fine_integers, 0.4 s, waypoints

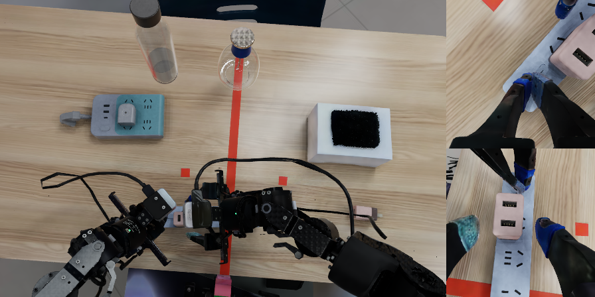R 191 77 68, -9 76 -65, 99 12 0, 51. L 197 132 40, 38 -36 -85, -71 -71 -1, 0. Camera 158 18 769, 25 0 -97, 7 -100 2
19119,7680,6836,-15855,-17913,-7338,5115,19683,13174,4016,26314,-10903,7459,0

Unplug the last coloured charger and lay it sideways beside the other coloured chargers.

19131,7687,6849,-15993,-17811,-7419,1402,18415,13809,3049,26561,-10970,6751,0
